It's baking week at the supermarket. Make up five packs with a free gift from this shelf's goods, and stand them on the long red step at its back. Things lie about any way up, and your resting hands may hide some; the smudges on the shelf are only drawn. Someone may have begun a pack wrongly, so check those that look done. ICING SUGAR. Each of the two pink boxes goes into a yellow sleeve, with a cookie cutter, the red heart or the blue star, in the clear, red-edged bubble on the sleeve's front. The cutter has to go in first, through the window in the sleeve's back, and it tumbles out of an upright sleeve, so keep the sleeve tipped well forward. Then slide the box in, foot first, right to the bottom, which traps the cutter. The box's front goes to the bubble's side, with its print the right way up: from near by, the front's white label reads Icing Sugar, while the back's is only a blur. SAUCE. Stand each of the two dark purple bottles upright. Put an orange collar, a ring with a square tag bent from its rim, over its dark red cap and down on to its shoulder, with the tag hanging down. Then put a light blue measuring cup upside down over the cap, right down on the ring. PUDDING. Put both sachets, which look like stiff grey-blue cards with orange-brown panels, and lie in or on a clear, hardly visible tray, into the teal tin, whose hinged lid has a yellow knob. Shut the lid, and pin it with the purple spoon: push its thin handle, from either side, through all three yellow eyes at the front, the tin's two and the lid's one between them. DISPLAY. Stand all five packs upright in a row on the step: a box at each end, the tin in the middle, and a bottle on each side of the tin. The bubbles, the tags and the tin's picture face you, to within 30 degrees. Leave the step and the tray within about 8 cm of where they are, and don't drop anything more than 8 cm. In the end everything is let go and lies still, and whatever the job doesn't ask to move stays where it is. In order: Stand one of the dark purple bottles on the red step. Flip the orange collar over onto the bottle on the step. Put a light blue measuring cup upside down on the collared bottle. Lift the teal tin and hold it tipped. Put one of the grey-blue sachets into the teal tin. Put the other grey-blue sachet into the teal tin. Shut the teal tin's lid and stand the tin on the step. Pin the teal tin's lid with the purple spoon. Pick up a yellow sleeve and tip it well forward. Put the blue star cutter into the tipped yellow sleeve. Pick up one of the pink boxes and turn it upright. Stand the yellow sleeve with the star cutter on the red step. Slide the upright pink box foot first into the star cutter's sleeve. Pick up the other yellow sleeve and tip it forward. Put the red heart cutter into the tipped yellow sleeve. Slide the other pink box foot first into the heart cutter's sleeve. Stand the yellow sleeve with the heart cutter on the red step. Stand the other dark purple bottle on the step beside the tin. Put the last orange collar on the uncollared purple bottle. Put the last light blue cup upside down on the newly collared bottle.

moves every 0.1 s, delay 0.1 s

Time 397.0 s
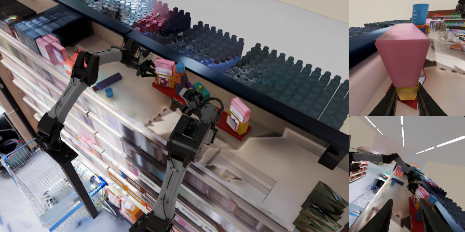C549 R502695444423488563561455566055 L480737521591526468467501406036

hold
L501499500501500500522
L501499501501500499522
L500499501501500500519
hold
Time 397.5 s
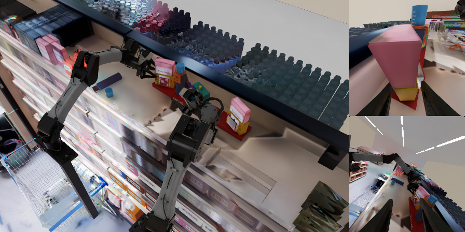C549 R502695444423488563561455566055 L480737521591525467466501406056

hold
L501500502
L501500502
L500500502
L500500502
L500501502
hold
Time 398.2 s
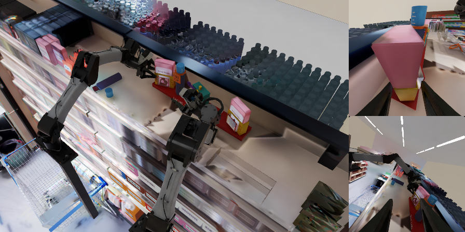C549 R502695444423488563561455566055 L480737521591525468466502406056

hold
L500502500
L500502500
hold
